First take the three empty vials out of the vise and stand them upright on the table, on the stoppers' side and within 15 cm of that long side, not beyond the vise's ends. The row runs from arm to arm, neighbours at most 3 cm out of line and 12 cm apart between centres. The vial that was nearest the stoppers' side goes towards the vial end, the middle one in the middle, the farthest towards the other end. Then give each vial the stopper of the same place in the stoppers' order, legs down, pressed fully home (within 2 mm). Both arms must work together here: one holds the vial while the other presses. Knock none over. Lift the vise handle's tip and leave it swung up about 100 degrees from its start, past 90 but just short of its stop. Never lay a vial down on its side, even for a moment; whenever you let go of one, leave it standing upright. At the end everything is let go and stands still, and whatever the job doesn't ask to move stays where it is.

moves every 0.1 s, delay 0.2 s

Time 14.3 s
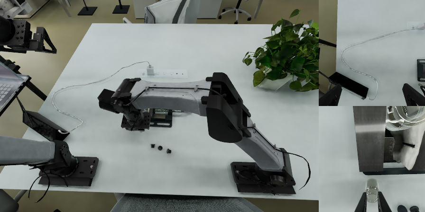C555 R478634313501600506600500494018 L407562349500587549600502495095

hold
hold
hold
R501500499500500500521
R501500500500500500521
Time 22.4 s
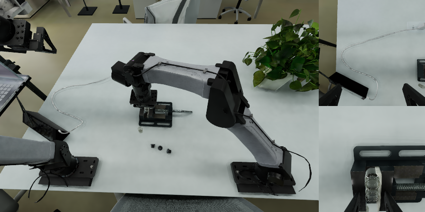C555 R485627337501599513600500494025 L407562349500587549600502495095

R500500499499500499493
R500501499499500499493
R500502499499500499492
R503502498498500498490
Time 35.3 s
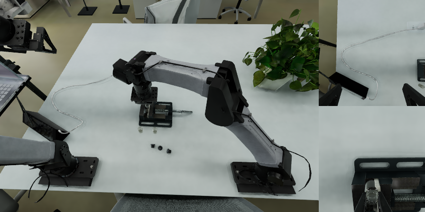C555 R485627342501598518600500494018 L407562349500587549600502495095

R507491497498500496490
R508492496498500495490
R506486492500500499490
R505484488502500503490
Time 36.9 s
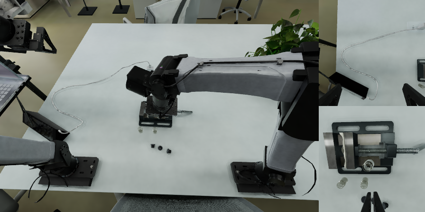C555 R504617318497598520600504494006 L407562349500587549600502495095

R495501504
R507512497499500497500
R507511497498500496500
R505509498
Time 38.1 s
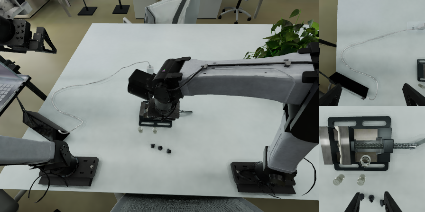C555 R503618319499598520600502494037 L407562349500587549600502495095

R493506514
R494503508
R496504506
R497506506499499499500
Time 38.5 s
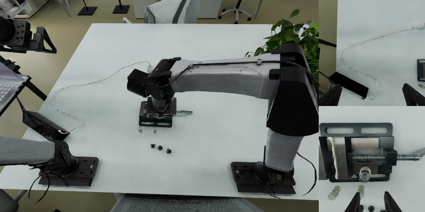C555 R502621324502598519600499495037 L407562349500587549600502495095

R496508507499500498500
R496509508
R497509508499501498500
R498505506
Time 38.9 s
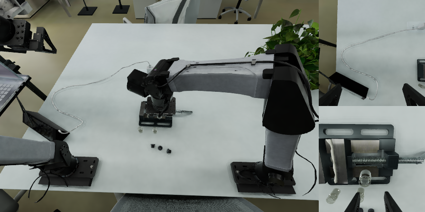C555 R501623325503598518600498495037 L407562349500587549600502495095

R498502505
R498501504
R498500503
R498500503
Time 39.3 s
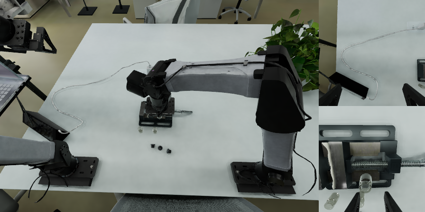C555 R501625326504598517600497494037 L407562349500587549600502495095

R498500503
R499501503
R500502502
hold
hold
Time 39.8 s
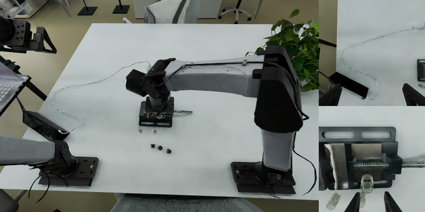C555 R501625327504598517600497494037 L407562349500587549600502495095

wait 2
R497501502501499501500
R495502503502499501500
R495502503
R493504504502500502500
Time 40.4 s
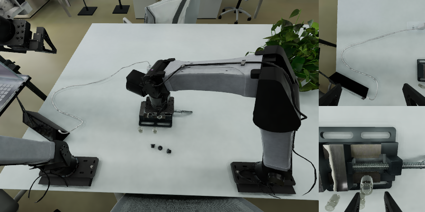C555 R501625327505598517600496495037 L407562349500587549600502495095

R491505505503500504500
R492504504503500504500
R495505502502500503500
R499508500
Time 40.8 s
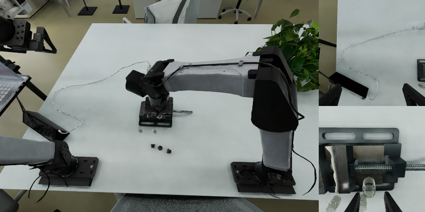C555 R499626328502598519600499495037 L407562349500587549600502495095

R502508499
R502507498
R502505499
R501504499
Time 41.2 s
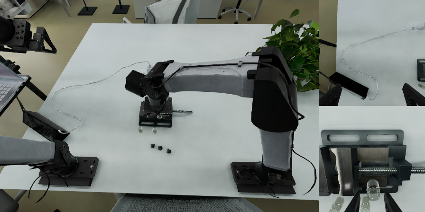C555 R499627328501598519600500495037 L407562349500587549600502495095

R502504499
R502504498
R502503499
hold
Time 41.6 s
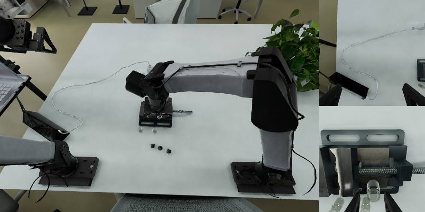C555 R499627328502598519600499495037 L407562349500587549600502495095

hold
hold
hold
hold
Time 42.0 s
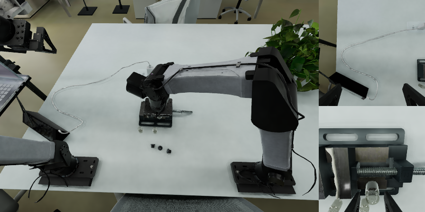C555 R499628328501598519600500495037 L407562349500587549600502495095

R500498500
R500498500
R500498500
hold
R500498500
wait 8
R500498500500500501473
R500498500500500501473
R500499499500500500485
R500499499500500500492
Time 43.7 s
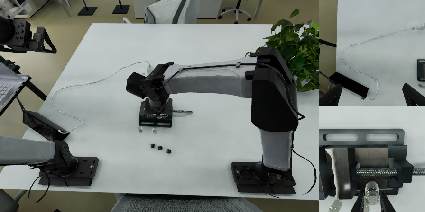C555 R499628328502598519600499495018 L407562349500587549600502495095

R500500500500500500492
R500500500500500500492
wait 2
R502496499
R503491499499500499490
R506483494
R507476490
R507476481501501503490
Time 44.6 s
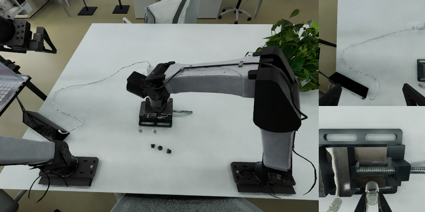C555 R500627327502598519600499495018 L407562349500587549600502495095

R508479473503502507490
R511495464502502506490
R511508464502502504490
R504512478501502503490
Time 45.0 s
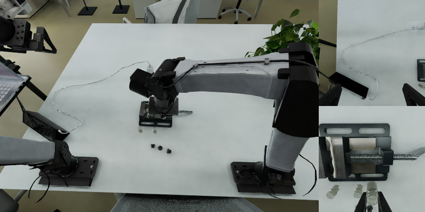C555 R505619319500598520600502495018 L407562349500587549600502495095

R500520489501502502490
R496522497501502502490
R496523498
R497521498
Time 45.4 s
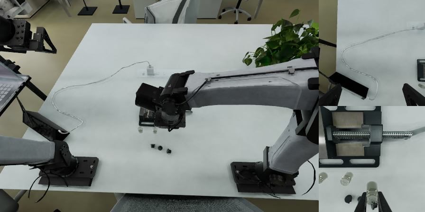C555 R508624313499598520600502494018 L407562349500587549600502495095

R496520499501500501490
R497519499
R496517499
R498516499500500498490
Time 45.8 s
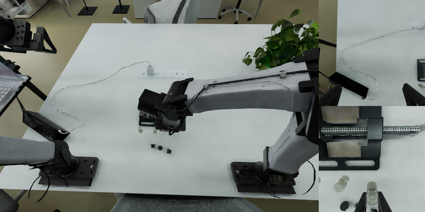C555 R509629312498598520600503494018 L407562349500587549600502495095

R500516498
R502517498499500496490
R504520497498500496490
R503518497498500496490
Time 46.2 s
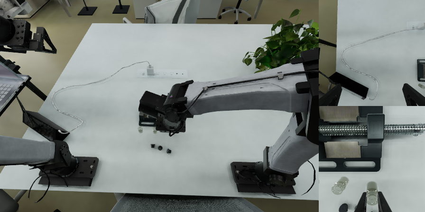C555 R509630312497598521600504494018 L407562349500587549600502495095

R503517497499500496490
R501515497499500497490
R501514498499500497490
R501514498499500497490
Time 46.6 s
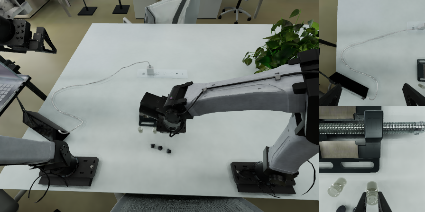C555 R509631312498598520600503494018 L407562349500587549600502495095

R501513498499500497490
R501511498499500497490
R501507498
R500503499
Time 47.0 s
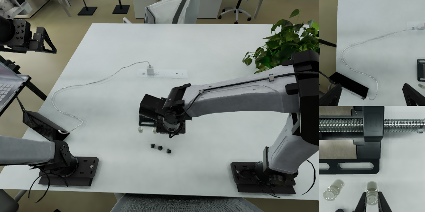C555 R510634312500598520600501495018 L407562349500587549600502495095

hold
hold
hold
hold
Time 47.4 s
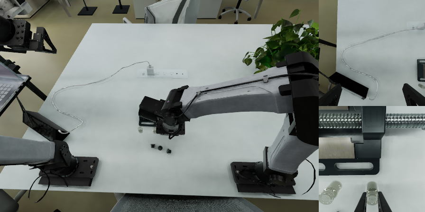C555 R510635311501598520600500494018 L407562349500587549600502495095

R500500500500500500520
R500500500500500500520
R500500500500500500515
hold
hold
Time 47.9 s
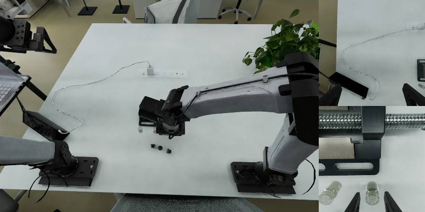C555 R510635311501598520600500494037 L407562349500587549600502495095

hold
R502495499
R504491499499500498500
R506480497499500497500
R507470496498500497500
R492468487495500498500
R480470478491499499500
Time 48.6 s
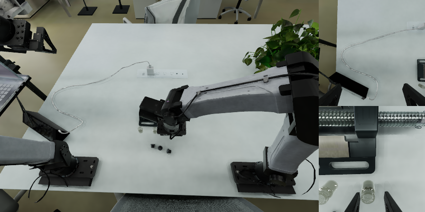C555 R512633311505598518600496494037 L407562349500587549600502495095

R479477476491499500500
R480491474489499499500
R485499475489500497500
R481498478490500498500
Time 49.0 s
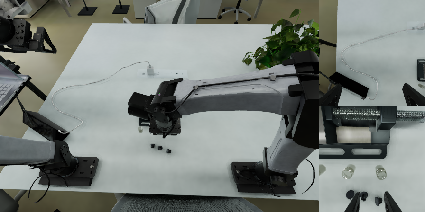C555 R504626307503599515600498496037 L407562349500587549600502495095

R480496480491500500500
R486494484492500501500
R490496490494501502500
R491499493496500502500
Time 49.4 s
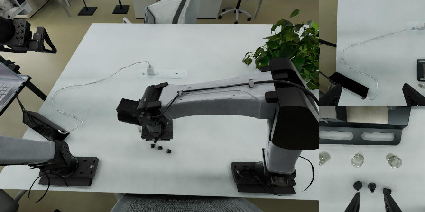C555 R498627301505600508600495498037 L407562349500587549600502495095

R490501495497500503500
R488501496498500504500
R486500497499499505500
R485500498499499505500
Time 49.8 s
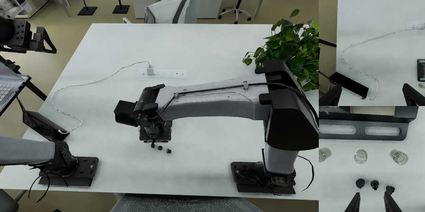C555 R497628300505600506600495498037 L407562349500587549600502495095

R486501498499499504500
R488500499499500504500
R490498499499500504500
R491495499499500504500
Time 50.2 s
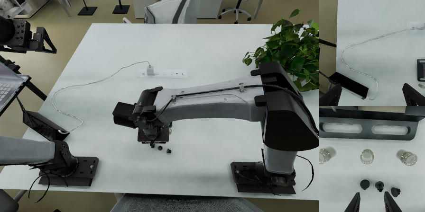C555 R495630300503600507600497499037 L407562349500587549600502495095

R493495499499500503500
R494495499
R494495498
R494495498
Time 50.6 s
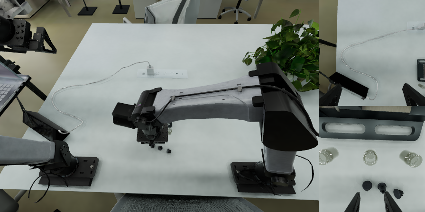C555 R494630300502600507600498499037 L407562349500587549600502495095

R495496498
R498497498
hold
hold
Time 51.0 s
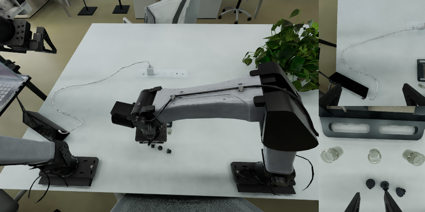C555 R493629300500600507600500498037 L407562349500587549600502495095

hold
hold
R498506500500500500492
R495512500500501501492
R494517500500501502495
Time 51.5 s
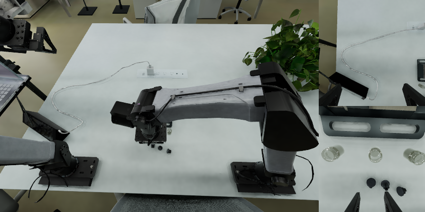C555 R492629299500600506600500498034 L407562349500587549600502495095

R495521499
R498520499
R501520499
R502519499
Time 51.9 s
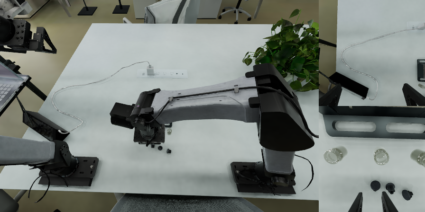C555 R490632299497600506600503498030 L407562349500587549600502495095

R504519499
R506518499500500497500
R507517498499500497500
R507515498500500497500
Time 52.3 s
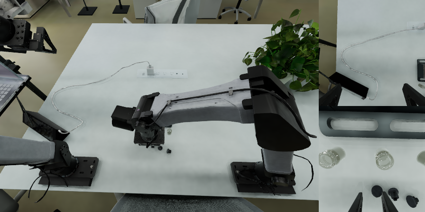C555 R490635299497600506600503498030 L407562349500587549600502495095

R507513498
R506511499
R505509500
R505509500
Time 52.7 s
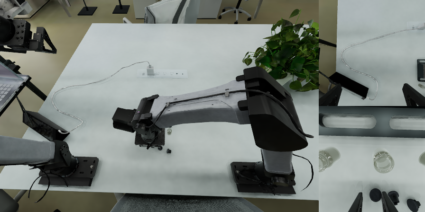C555 R491636299498600506600502498030 L407562349500587549600502495095

R505509500
R506509500
R505508500
R503505501
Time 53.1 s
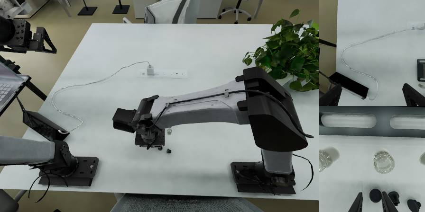C555 R491637299498600506600502498030 L407562349500587549600502495095

R501502501
hold
hold
hold
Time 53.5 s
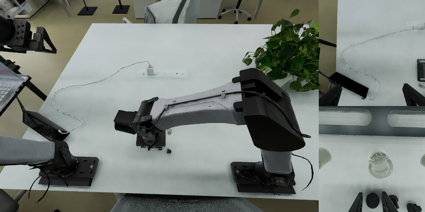C555 R492639298500600505600501498030 L407562349500587549600502495095

hold
R500499501500500500479 L500500500500500500460
R500499501500500500479 L500500500500500500460
R504490500499500498489 L500500500500500500462
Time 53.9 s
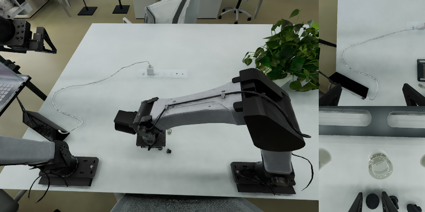C555 R492639299500600506600500498020 L407562349500587549600502495076

R507480499499500497495 L500500500500500500482
R508468500501497497495 L500500500500500500490
R505456502503495499495
R500454505508488503504 L507501502503500500500
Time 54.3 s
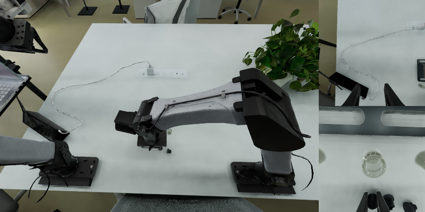C555 R494638298504600505600496498015 L407562349500587549600502495038

R496453508513482507500 L514502504507500500500
R496460508515478508500 L526506505511500499500
R498469507516477508500 L534507505515500499500
R498479507512482506500 L525502507514498499500
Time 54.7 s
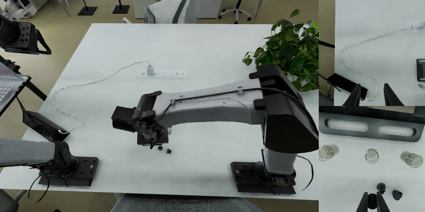C555 R494628299500599514600499509015 L411564349502586550600502492037

R497482507511483506500 L524503509513497498500
R495482507511484507500 L524506511512496497500
R496481505511484507500 L527512508511497497500
R495478504511483508500 L531513505511499497500
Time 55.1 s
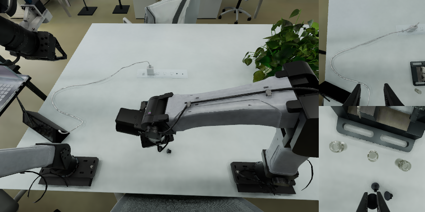C555 R497626300495597523597499525015 L422568348504581559599503489037

R495478504511483509500 L530511506512498497500
R495478504511483510500 L530510506512498497500
R495479504511483510500 L531512504512498496500
R493478504511482510500 L531512502512498495500
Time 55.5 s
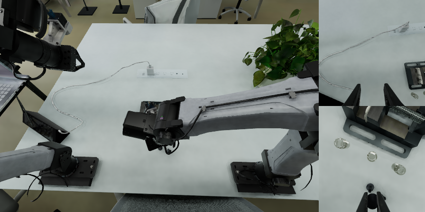C555 R499624300489595530592498539015 L434575347509577563599502483037

R492479504511483510500 L530512501512498495500
R493478504510483511500 L530511499512498494500
R493478503510482512500 L529512497513498494500
R493478503510482512500 L528512495512498494500
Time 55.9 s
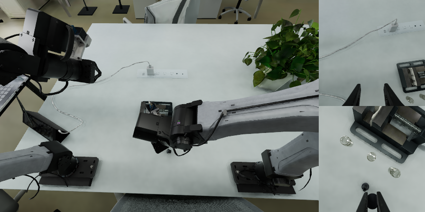C555 R501623300481592535586499551015 L445582344513573567598502479037

R492477503510482512500 L526513492512498494500
R491477504510482513500 L525513490513498493500
R491477503510483513500 L523514488512498493500
R491477502509483513500 L521513486512497492500
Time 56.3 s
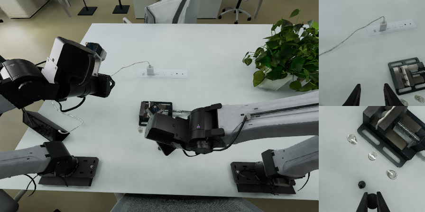C555 R504621300469588537576499565015 L456591338519567571596502472037

R490477502509482514500 L519512485512497492500
R491477501508482514500 L518513483511497492500
R492478501507482515500 L515515481511497492500
R491476500507481515500 L515515480510497491500
